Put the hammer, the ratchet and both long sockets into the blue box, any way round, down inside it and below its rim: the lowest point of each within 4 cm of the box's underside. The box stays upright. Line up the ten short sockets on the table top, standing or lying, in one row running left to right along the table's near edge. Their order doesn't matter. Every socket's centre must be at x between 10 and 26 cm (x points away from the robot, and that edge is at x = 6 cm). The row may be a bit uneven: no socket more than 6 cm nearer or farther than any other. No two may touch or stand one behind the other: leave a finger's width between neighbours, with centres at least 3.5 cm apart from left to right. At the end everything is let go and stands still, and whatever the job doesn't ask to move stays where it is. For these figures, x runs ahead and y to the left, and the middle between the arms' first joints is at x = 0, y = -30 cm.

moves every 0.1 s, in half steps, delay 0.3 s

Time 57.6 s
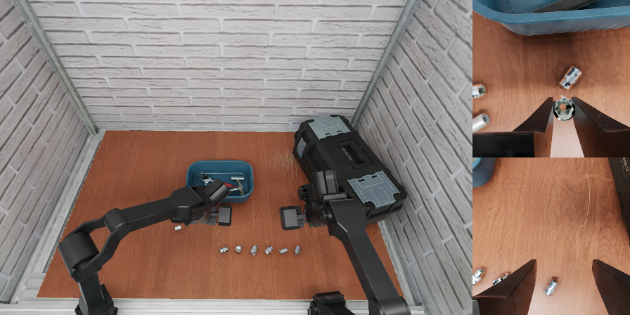C551 R553684342494590544599501512048 L474709355501594535600501495013

L485530447500510500490
L493530477
L498528492
L502520501
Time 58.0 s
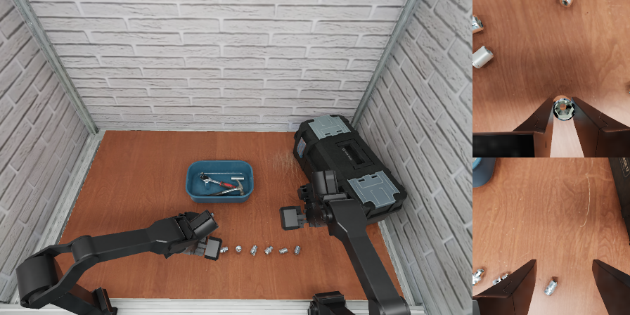C551 R553684342494590544599501512048 L468713333507594534597501477013

L500514500
L500508500500500500514
L500504500500500500514
L500500500500500500513
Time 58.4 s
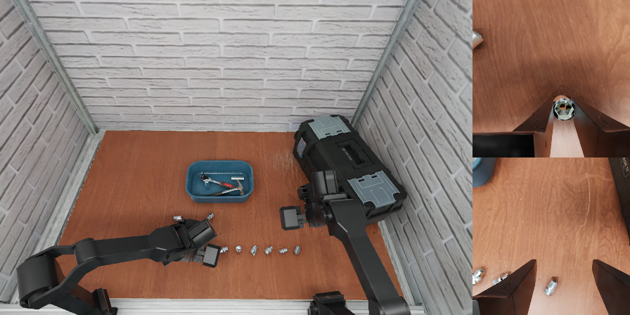C551 R553684342494590544599501512048 L467718331508594535597501475013

hold
hold
hold
hold
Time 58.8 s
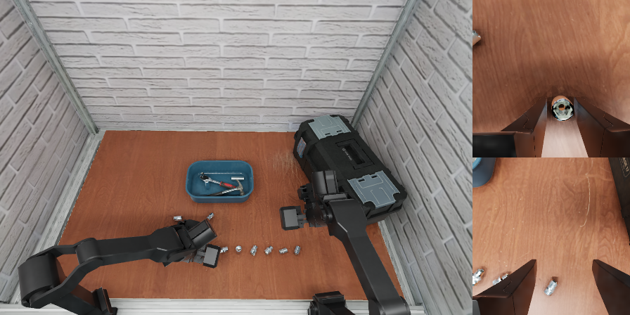C551 R553684342494590544599501512048 L467719331508594535597501475024

hold
L500480496
L498462492
L486450508498508503500
L473452526495518509500
L460466548485550521500
L452480558476578532500
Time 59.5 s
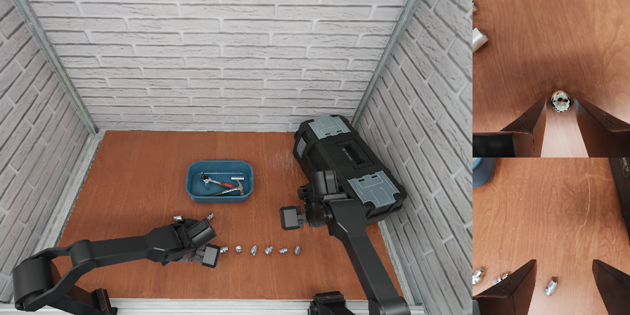C551 R553684342494590544599501512048 L466714330507594534597501475025

L449490563470590531500
L453494560469592526500
L461498554475570515500
L466498545482550510500
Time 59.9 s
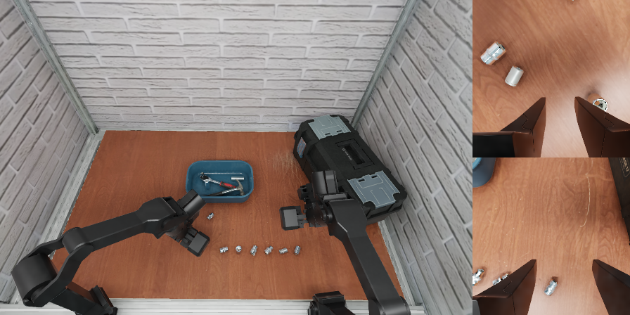C551 R553684342494590544599501512048 L460708338505597522584508447025

L483500525491522504500
L495498509497506501500
hold
hold
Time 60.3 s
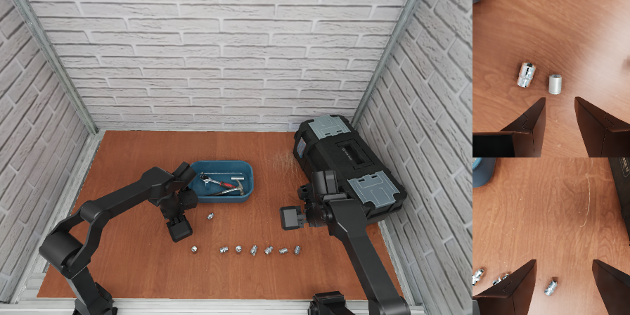C551 R553684342494590544599501512048 L451708349499600501546502411025

hold
L503518499
L501536498503498499500
L498544499504498500500
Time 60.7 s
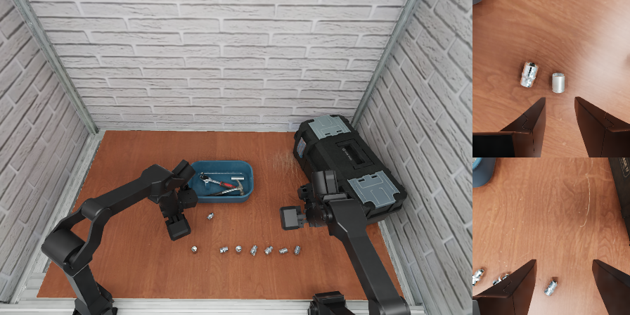C551 R553684342494590544599501512048 L451708350499600500545501411025

L500544500504498500500
L500536500
L500530500
L499520502
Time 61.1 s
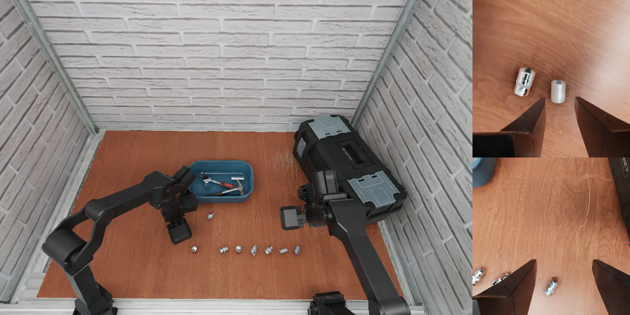C551 R553684342494590544599501512048 L451714349499600502545503411025

L499514502
L500508500500500500475
L498504499500498500475
L498502499500500500488
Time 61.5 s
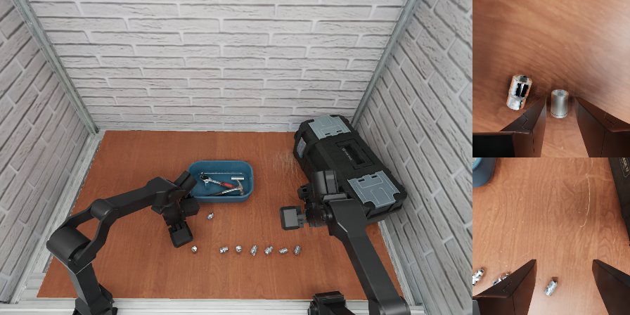C551 R553684342494590544599501512048 L451719350499600503545503411025

L498502499500500500490
L498502499500500500490
L498502499499500502490
hold
